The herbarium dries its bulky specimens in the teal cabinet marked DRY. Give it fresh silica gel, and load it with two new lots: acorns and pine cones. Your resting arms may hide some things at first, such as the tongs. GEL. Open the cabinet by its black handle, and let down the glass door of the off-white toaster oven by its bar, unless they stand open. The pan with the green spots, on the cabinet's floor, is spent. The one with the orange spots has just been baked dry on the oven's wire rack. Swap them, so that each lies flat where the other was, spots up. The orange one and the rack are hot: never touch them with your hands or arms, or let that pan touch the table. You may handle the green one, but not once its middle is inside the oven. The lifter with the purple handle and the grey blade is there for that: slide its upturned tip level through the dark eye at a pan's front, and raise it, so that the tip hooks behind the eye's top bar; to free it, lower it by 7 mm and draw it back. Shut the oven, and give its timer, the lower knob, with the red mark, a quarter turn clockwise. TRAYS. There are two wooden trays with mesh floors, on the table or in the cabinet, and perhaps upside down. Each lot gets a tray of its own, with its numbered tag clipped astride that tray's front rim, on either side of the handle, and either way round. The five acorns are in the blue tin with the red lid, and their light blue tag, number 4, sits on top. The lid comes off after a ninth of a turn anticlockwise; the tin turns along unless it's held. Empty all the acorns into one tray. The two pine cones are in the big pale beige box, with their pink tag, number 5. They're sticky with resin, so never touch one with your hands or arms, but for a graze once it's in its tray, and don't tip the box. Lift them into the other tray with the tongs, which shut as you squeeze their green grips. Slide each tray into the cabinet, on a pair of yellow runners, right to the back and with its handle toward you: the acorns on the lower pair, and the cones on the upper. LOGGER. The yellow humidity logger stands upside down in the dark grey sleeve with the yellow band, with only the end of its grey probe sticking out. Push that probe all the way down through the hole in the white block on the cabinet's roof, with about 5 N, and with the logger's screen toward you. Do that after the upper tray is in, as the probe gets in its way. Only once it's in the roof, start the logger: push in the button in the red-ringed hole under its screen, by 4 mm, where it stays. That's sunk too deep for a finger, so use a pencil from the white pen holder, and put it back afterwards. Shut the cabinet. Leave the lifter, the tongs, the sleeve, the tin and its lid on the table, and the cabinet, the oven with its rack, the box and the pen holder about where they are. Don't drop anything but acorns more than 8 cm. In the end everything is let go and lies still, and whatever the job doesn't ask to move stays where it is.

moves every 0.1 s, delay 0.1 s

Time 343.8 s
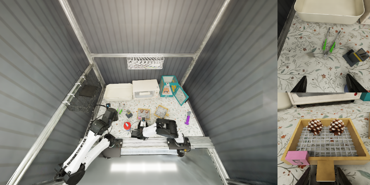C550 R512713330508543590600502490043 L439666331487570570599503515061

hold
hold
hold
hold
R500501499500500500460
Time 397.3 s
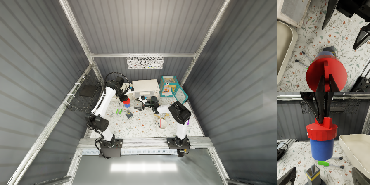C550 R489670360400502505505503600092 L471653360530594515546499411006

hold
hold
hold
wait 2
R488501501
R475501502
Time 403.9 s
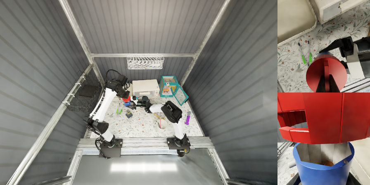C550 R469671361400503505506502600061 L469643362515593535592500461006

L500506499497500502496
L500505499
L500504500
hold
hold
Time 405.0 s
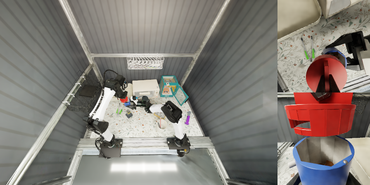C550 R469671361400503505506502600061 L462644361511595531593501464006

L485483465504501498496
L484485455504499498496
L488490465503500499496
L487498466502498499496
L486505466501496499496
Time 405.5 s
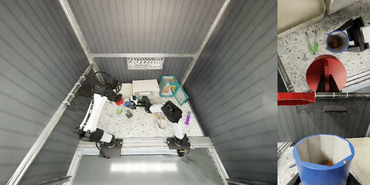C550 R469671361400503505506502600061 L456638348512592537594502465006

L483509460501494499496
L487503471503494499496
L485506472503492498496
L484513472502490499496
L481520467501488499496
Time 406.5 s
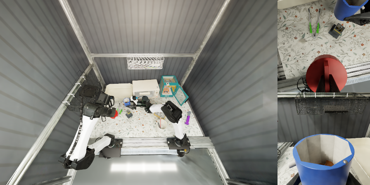C550 R469671361400503505506502600061 L445649323508593537598499482006

L484521491503485499496
L484527493503483500496
L483534492501482500496
L482536495501480500496
L481536500503478500496
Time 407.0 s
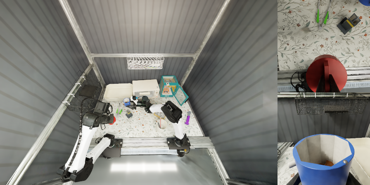C550 R469671361400503505506502600061 L440660316502593537600498500006

L483531503503481500496
L483531508503480500496
L482532513503478501496
L485527512503482501496
L483526518503481501496
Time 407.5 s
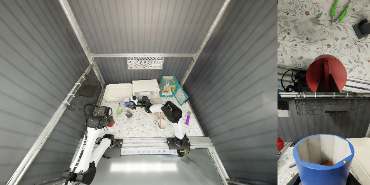C550 R469671361400503505506502600061 L434674315493594533597498524006

L480525524504479501496
L481525524503481502496
L480523529502484502496
L479519535504485502496
L475520540504485502496
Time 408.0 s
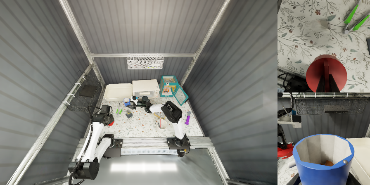C550 R469671361400503505506502600061 L428684322486595529590499545006

L481516530504489503496
L481513531505492503496
L479512533505493502496
L475515539504492502496
L481510531504495502496
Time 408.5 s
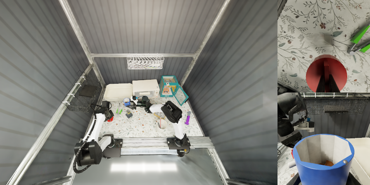C550 R469671361400503505506502600061 L421692333483595524583501556006

L484511530506497503496
L485512527507498503496
L485517525505498502496
L488519517504499502496
L492519509503500502496
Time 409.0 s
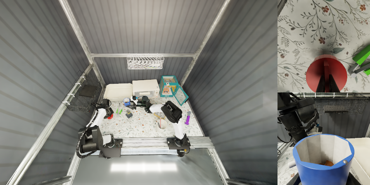C550 R469671361400503505506502600061 L416700343481595525580500560006

L494518503503500502496
L495516501
L495514501
L495510500
L495509500
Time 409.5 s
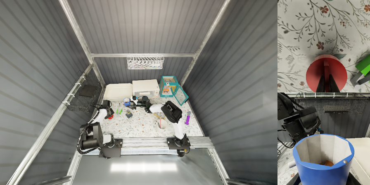C550 R469671361400503505506502600061 L416705344481594527580499560006

L495510498
L495512497
L496513497
L495509497
L495506498
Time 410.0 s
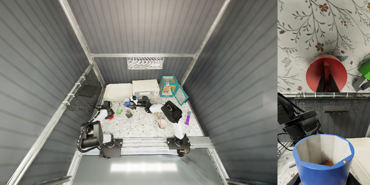C550 R469671361400503505506502600061 L416708344481594527580499560006

L495504497
L496504496
L496504496
L496504495
L496503496
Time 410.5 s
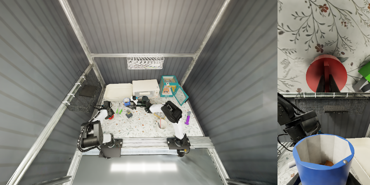C550 R469671361400503505506502600061 L416708345480594528580499560006

L497501498
L498500500
hold
hold
L499500499500500501531
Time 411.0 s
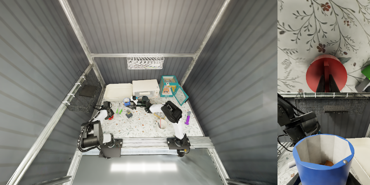C550 R469671361400503505506502600061 L415709344480594527580500560006

L499500499500500500531
L499500499500500500521
hold
L501498501
L501498501
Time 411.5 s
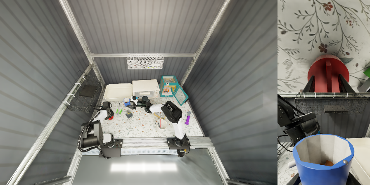C550 R469671361400503505506502600061 L415709344479594527580500560035

R515502499499504495490 L502486501
R530505498499507490490 L502473501
R539503498499509488490 L503465501
R543493502501511489490 L508461499500504500526
R544492504502511489490 L514465492498507499526
R546499502501510488490 L518467486496510499513
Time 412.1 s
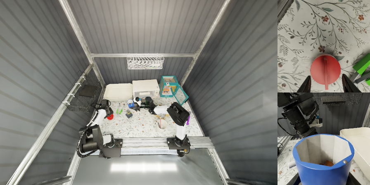C550 R481673358402514512513505599061 L415699345479593531580499560054

R535503501500507489490 L516476487495509499500
R536505500500507490490 L520476486496511499500
R539505498500506489490 L524476483496514499500
R546505496499506489490 L529471482497517499500
R536500499500505492490 L523475486497513498500
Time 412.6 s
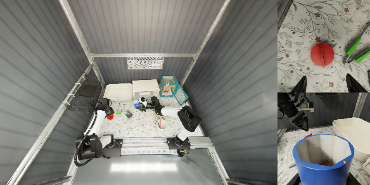C550 R497673357406526521523503597061 L421689341482593532587501549061

R535501497500504492490 L523476485497513498500
R538505495499504490490 L525477483496514498500
R545506492499505489490 L529472481497517498500
R537503494499504491490 L524475485497514498500
R536503493499503491490 L523476484497513498500
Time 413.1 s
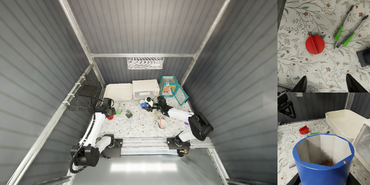C550 R514671357411535530532500595061 L431677336488593536595501530061

R538507492498503490490 L525476482496514498500
R545509490497503489490 L528472480496516498500
R536506490497502491490 L522476484497513498500
R534506488497501491490 L513486488497508498500
R536508486496501491490 L507496491496504499500
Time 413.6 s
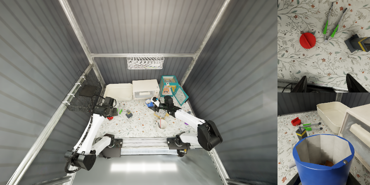C550 R528671357418543537540497592061 L438669332493593536599501516061

R543508485496501490490 L506498494497503499500
R535506486496500492490 L506497496498502498500
R533507484496499492490 L505497498
R534506483496499492490 L505497499
R540502484496500492490 L504497499
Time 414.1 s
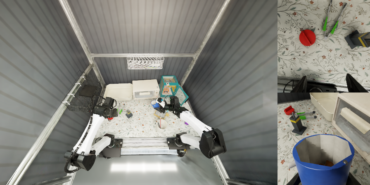C550 R543673355426552542546494589061 L438668330494594534599502514061

R531498486498500494490 L503498500
R529496485498499495490 L502500500
R531496485498498494490
R539495486498500494490
R529494487498499495490
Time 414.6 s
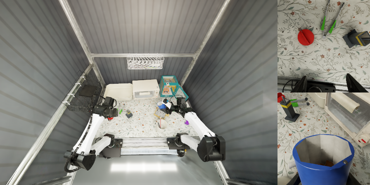C550 R560675353435561546552491585061 L439668330495594533599500513061

R525500484498498495490
R526504483498498494490
R534508485498500493490
R526504487498499495490
R519512488498498495490
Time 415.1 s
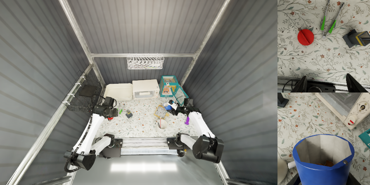C550 R575677351445568549557487581061 L439668330496594533599500513061

R517522490498499495490
R519531490497501494490
R516530490496501495490
R512527493498501495490
R509522496499500496490
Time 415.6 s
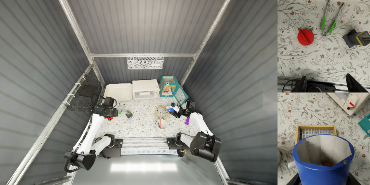C550 R583686349452572549558484580061 L439668330496594533599500513061

R508522496499501497490
R507519496
R505516496499500498490
R504513496
R502511496498500499490
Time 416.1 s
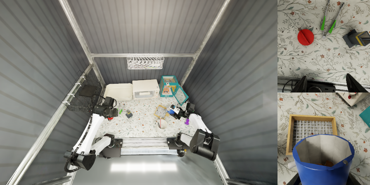C550 R586693348456574550559481579061 L439668330496594533599500513061

R502511496
R502511495497500500490
R502512494497500500490
R501509494
R499507494
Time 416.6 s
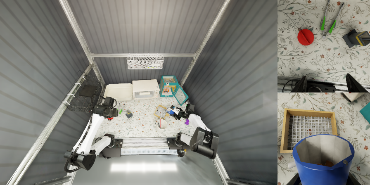C550 R588696348458575551559480578061 L439668330496594533599500513061

R498504495
R498504494497499501490
R498504493497499502490
R497504493497499502490
R497504493497499502490
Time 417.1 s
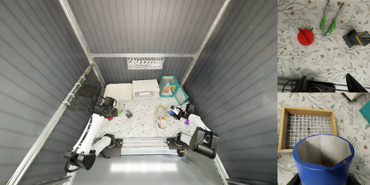C550 R588697349459575552559479578061 L439668330496594533599500513061

R496502494497499502490
R497501496
R498500498
R498499499
R499498501
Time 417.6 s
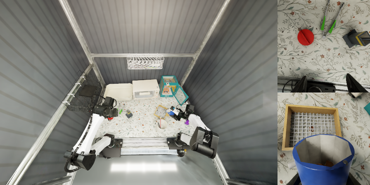C550 R588698347458577549559482579061 L439668330496594533599500513061

R499498501
R499498502
R499498501
R499498502
R500498501
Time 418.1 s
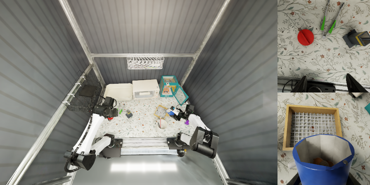C550 R587698347458577549559482579061 L439668330496594533599500513061

R500498501
R500498501
R500498501
R500498502498500494490
R500497503495500487490
R502497503492501480490
R505499503490503476490
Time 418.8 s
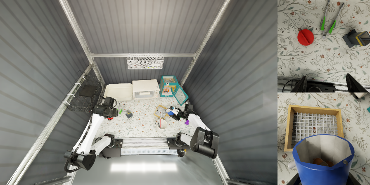C550 R585697347460579546555481581061 L439668330496594533599500513061

R509503501488505474490
R510505500487507472490
R512506500486508471490
R513506500487508471490
R514505500489508473490
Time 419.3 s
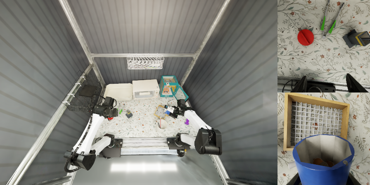C550 R582697349485593533546477586061 L439668330496594533599500513061

R515504500491508476490
R514502500492507478490
R513500501493506479490
R511498501494505479490
R510497501494505479490
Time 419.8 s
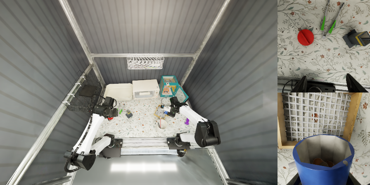C550 R581698349504597523543477587061 L439668330496594533599500513061

R509496500494505479490
R510495501494504479490
R510494500495504479490
R510493500495504479490
R510493500494503479490
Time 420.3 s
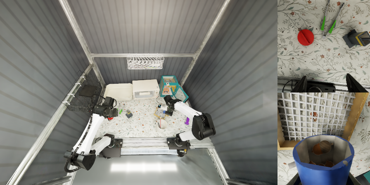C550 R579697351520597516539477589061 L439668330495594533599500513061

R510493500494503479490
R510493499494503478490
R509493498494502478490
R509492498494502477490
R510491499494501477490
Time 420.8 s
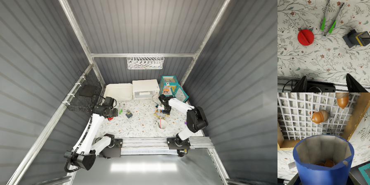C550 R576696352538592508536478591061 L439668330495594533599500513061

R510490499494501477490
R510490498493500477490
R510489498493500476490
R510489498493500476490
R510489498493499476490
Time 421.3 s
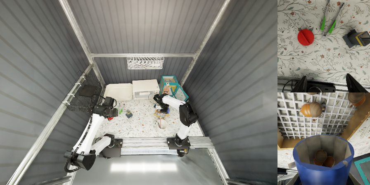C550 R573696354552585500534479592061 L439668330495594533599500513061

R510488498493499476490
R512488497494498480490
R514488496496498483490
R515488495497497486490
R514489497498497488490
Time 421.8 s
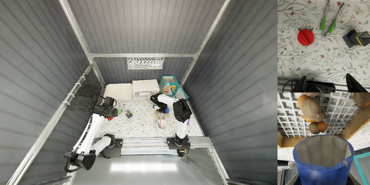C550 R572695354562578495533480592061 L439668330495594533599500513061

R512490499499496489490
R512491499499496489490
R510492500499497491490
R508494500499497493490
R505496501500498495490
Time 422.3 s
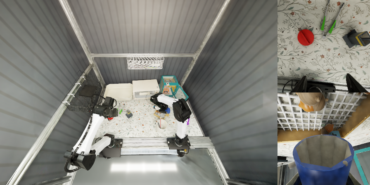C550 R575693354567574495530479593061 L439668330495594533599500513061

R503497501
hold
hold
hold
hold
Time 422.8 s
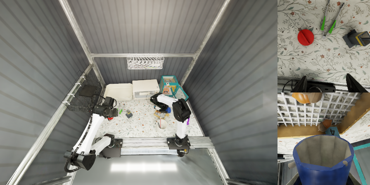C550 R575692354570572496527478594061 L439668330495594533599500513061

hold
R492484501500500506490
R486467502500499510490
R475470503501498518490
R469479500500496523490
R465492497499495527490
R461500500500494529490
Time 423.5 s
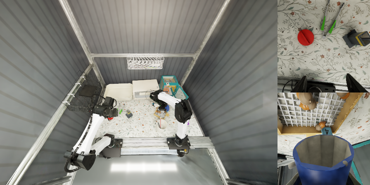C550 R570685356560580499529479593061 L439668330495594533599500513061

R457503505502494531490
R454503508504494533490
R452503509504494534490
R451503509505494534490
R451503510505494534490
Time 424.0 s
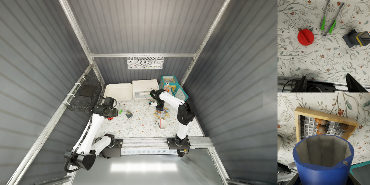C550 R558687357533594502529488595061 L439668330495594533599500513061

R450502511505494535490
R449500512506494536490
R448498513506493536490
R448496514507493536490
R448494516508493537490
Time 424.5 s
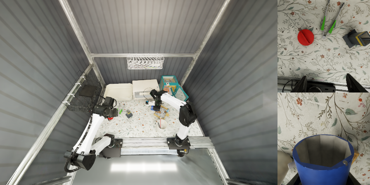C550 R544692359502600504527496596061 L439668330495594533599500513061

R447492516508493537490
R447489517509493538490
R445487518509493539490
R445485518510493539490
R445482518510493539490
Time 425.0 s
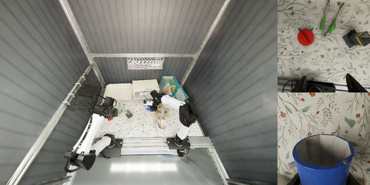C550 R531696361470595504523503597061 L439668330495594533599500513061

R445481518510493539490
R445481518510493540490
R445483517509493540490
R446485516508493539490
R447484515508492539490
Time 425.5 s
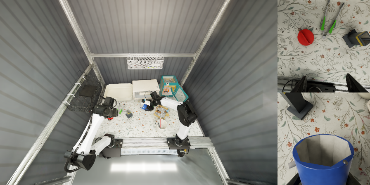C550 R516698364440579507518505598061 L439668330495594533599500513061

R448480515509492539490
R448476513510491540490
R448474511510491540490
R450473509511490540490
R456479507511490537490
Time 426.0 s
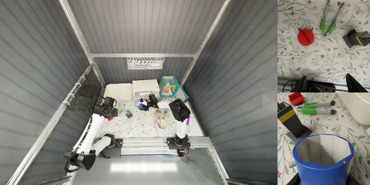C550 R501703369417555508515508599061 L439668330495594533599500513061

R463483504511491533490
R474481501511492527490
R483481499511493521490
R489479499511493516490
R493484498510494513490
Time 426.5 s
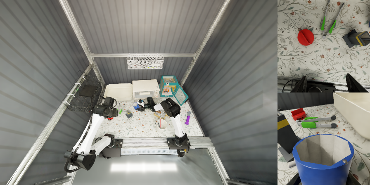C550 R492709372406534507510509599061 L439668330495594533599500513061

R494488497509494511490
R495488497509494510490
R496488496508495508490
R496491496507495507490
R497494496506495506490
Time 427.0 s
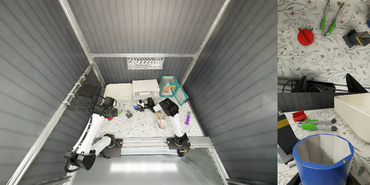C550 R491710372404529507509506599061 L439668330495594533599500513061

R497497496505495506490
R498499496505496505490
R498499495504496505490
R499498495503497504490
R500498495503497503490
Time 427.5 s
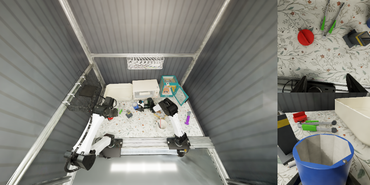C550 R490710372404526506507504600061 L439668330495594533599500513061

R500499495502497503490
R500499495502497503490
R500498495502497503490
R500498495502497503490
R500498495501497502490
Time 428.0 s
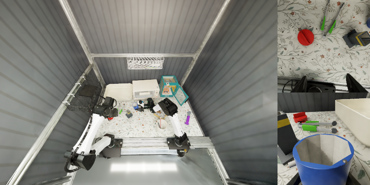C550 R490710372403525506507502600061 L439668330495594533599500513061

R500498496
R500498497
R500498498
R500498499
hold
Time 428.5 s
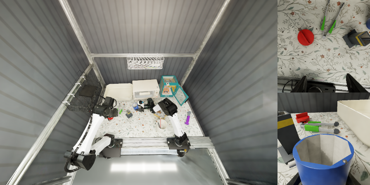C550 R490710371403524503504503600061 L439668330495594533599500513061

hold
hold
R500498501
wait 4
R500498501501501500532
R500499501501501500532
R500498501501501500521
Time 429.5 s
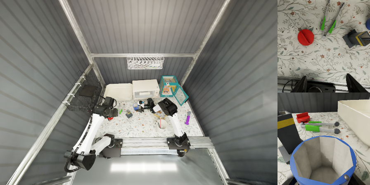C550 R490710371403524503504503600092 L439668330495594533599500513061

R500497502
R500497502
R500498502
R518483502
R537469501
R545449500501502500492
